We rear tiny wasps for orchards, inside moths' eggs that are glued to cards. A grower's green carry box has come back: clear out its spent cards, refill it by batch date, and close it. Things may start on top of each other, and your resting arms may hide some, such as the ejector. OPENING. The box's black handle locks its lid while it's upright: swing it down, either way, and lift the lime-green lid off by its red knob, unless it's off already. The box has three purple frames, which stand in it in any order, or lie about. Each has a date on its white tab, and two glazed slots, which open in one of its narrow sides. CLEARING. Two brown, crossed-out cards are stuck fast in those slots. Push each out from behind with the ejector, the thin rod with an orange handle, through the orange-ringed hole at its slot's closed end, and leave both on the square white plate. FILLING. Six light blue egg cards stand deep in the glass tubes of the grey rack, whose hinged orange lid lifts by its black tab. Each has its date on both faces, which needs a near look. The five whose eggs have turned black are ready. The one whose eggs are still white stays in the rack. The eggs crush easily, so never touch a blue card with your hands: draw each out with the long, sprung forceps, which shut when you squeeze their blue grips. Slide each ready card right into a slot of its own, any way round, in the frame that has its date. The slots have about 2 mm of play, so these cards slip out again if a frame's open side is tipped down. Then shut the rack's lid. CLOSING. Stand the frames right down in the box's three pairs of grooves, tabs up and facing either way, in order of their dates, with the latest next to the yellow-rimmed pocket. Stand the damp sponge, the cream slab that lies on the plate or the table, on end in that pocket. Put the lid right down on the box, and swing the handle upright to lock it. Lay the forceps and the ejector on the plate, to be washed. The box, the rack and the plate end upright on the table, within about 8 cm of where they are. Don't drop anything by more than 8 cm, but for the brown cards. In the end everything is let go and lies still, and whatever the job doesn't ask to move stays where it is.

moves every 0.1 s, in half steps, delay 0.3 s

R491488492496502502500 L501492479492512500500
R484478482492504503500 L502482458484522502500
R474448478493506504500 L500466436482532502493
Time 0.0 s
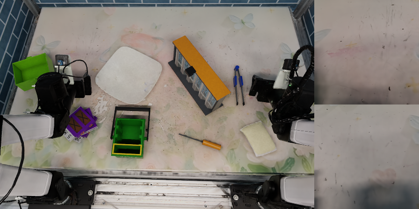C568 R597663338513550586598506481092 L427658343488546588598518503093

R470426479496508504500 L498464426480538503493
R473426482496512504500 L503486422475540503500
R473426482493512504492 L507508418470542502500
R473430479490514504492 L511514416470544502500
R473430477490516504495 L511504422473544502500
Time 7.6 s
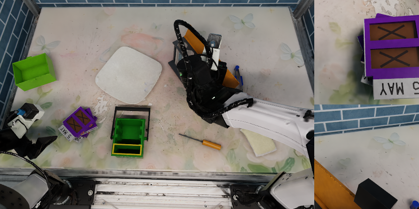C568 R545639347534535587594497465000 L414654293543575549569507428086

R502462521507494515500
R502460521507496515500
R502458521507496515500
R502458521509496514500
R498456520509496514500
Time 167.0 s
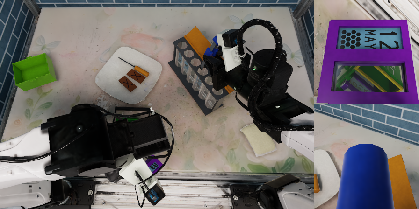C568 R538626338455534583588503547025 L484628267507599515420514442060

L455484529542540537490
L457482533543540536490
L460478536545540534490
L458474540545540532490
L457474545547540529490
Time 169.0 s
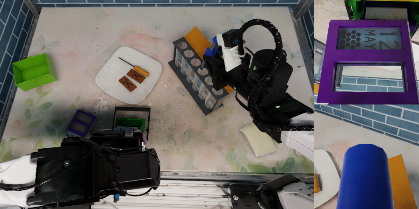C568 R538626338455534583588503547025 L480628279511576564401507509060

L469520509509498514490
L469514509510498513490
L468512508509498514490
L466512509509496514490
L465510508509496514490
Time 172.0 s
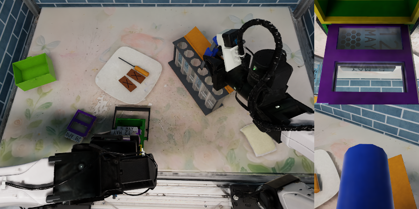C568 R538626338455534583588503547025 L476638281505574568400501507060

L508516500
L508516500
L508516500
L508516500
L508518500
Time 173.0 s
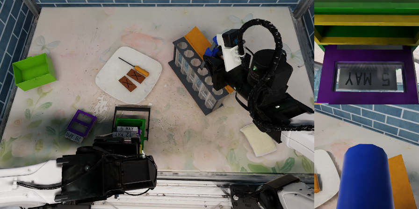C568 R538626338455534583588503547025 L476643281506574568400501507060

L508518500
L508516500
L508518500
L508518500
L508516500
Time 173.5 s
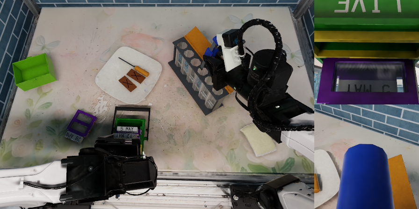C568 R538626338455534583588503547025 L476646281506574568400501507060

L508518500
L508518500
L508518500
L507516501
L504518501500502500490
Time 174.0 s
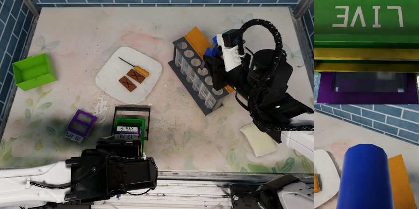C568 R538626338455534583588503547025 L476649281506574567400501507060

L503518500
L503514500
L503508500
L503504500
L503504500
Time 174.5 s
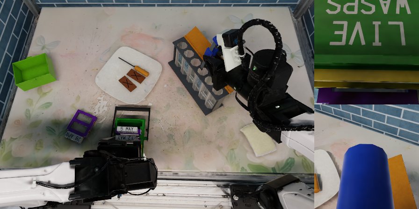C568 R538626338455534583588503547025 L476652281506574568400502507060

L503504500
L503504500
L503504500
L503504500
L503504500
L501504499
L503504497
L499504499499488501490
L494504497499476499490
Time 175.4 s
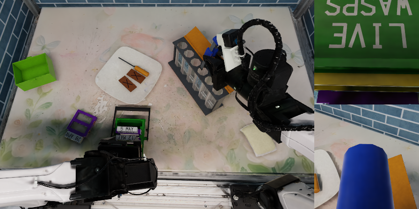C568 R538626338455534583588503547025 L476652281506573568400501507060

L496504499499468499490
L494504497497464497490
L494504500498462496490
L492504500498460496490
L489502503497460497490
L487502502497458497490
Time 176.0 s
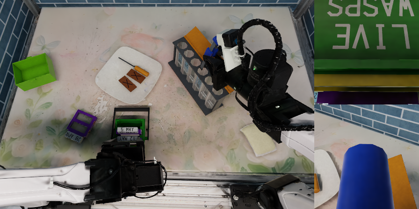C568 R538626338455534583588503547025 L478652280498573568400500497060

L487502502497458497490
L484502502497456497490
L483502500496458496490
L482502499496458496490
L482502499496458496490
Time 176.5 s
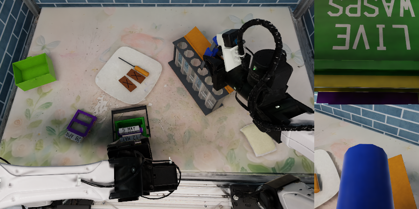C568 R538626338455534583588503547025 L480652280487572568402500480060

L483502498496460496490
L486502497496462496490
L489502497494462494490
L490502496494472494490
L490502496494482494490
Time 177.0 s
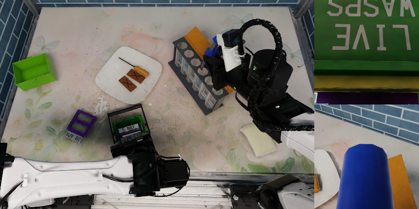C568 R538626338455534583588503547025 L481652281477572566406500466060

L489504495496486496490
L489504495494486494490
L489504495494486494490
L489504495496486496490
L489504495496486496490
L489504495496486496490
L489504495496488496490
L489504495494490497490
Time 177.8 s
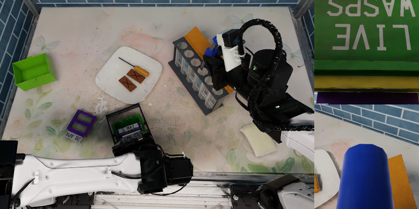C568 R538626338455534583588503547025 L482652281474572564408501461060

L491502495494492497490
L491502495496492499490
R500512503496500499500 L491504495496492499523
R497526506491500497500 L491504495496492499523
R496538507489500497500 L491502495494494500521
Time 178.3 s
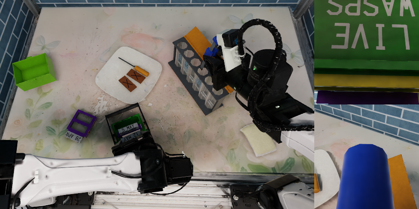C568 R538626338455534583588503547025 L481652281473572564409502460060

R497544509487500496500 L496498496
R499542507487500496500 L496496499500506506500
R497540506489500497500 L496494499502506507500
R497540506487500496500 L487470499502506510500
R499540504487500496500 L482444499500504514500
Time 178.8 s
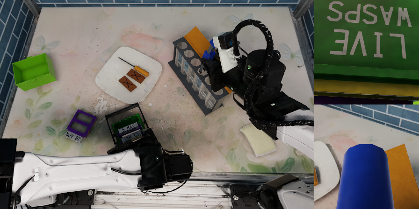C568 R537633339456540580588503547025 L481653281472575560411504454081

R499540504487500496500 L486426500500500506500
R499540504487500496500 L493414502501496496500
R500528503491500497500 L484432502503484486500
R499516501 L479452502502472477500
L470472502501460473500
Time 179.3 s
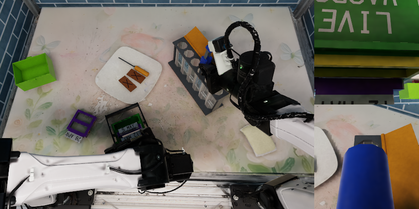C568 R537641339457547577588505547025 L479647281468574560411500454081

L469478503502456469500
L469480503502454466500
L466484504502454466500
L463490504501452467500
L462496502499452469500
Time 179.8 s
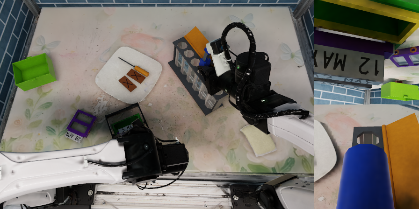C568 R537643339457549576588505547025 L475641282467578553424511436081

L463498501499454469500
L465498502501454467500
L468498502502454466500
L472498503502454466500
L475502503504454465500
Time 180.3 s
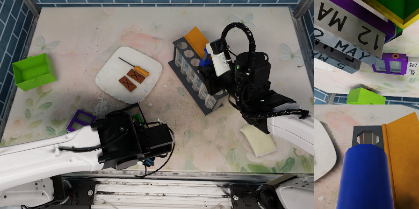C568 R537643339457549576588505547025 L467640283466584543449522417081

L477502506504454465500
L479504508504454465500
L480502509504456465500
L480504509505456463500
R500496503 L482504510505456463500
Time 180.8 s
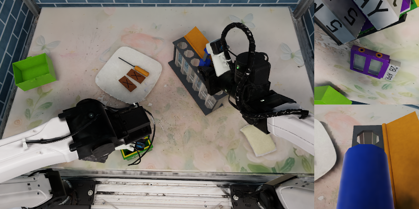C568 R537643339457549576588505547025 L459640285468589533480528406081

R500496503 L483504512505456463500
R499496501 L485506513506458465500
R499496501 L485506513506458465500
R499496501 L486506514506458465500
R500496503 L488504516508458463500
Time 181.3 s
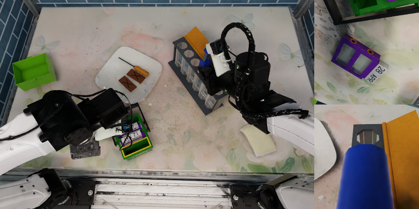C568 R537643339457550576588505547025 L451641286475594524514528405081

L486506517508460463500
L488506519508460463500
L488504521509460464500
L489506523511462463500
L488506524512462464500
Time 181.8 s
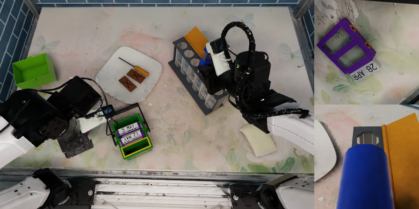C568 R537643340457549576588505547025 L443643287484597517546523414082

L488506527512462464500
L489504529513462466500
L489506531513462466500
L489506531515466467500
L496502533516476474500
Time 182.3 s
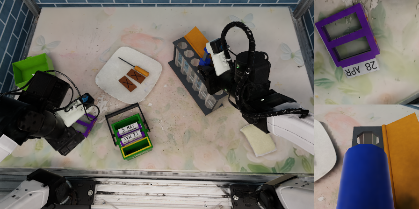C568 R537643340457549576588505547025 L436645288496599514573513433082

L498500531517484480500
L499498530515488484500
L496498527514488488500
L495498526514490491500
L495498526514490491500
